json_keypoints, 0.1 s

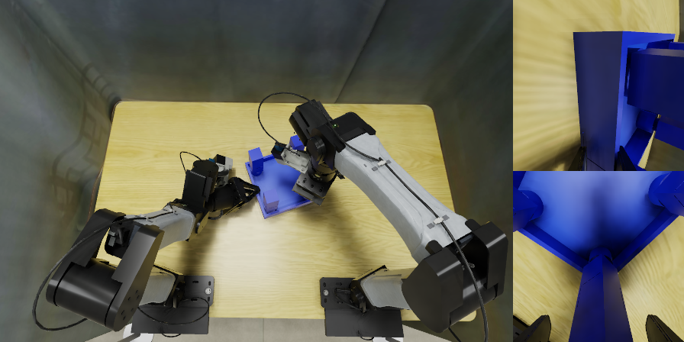R 246 -110 120, 0 -4 -100, 86 -50 2, 74. L 250 37 23, 33 -74 -58, 20 -55 81, 23. Camera 39 25 781, 33 1 -94, 1 -100 0
{"right": {"points": [246.4, -105.1, 239.8, 205.4, -86.5, 119.0, 286.6, -133.7, 120.7]}, "left": {"points": [209.8, 125.7, 92.6, 254.0, 24.8, 40.5, 245.4, 48.2, 5.6]}}

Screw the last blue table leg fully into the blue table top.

{"right": {"points": [248.3, -105.2, 238.7, 202.9, -113.8, 119.0, 293.8, -107.3, 118.8]}, "left": {"points": [204.8, 127.4, 85.5, 248.5, 30.4, 26.6, 239.4, 52.7, -4.0]}}
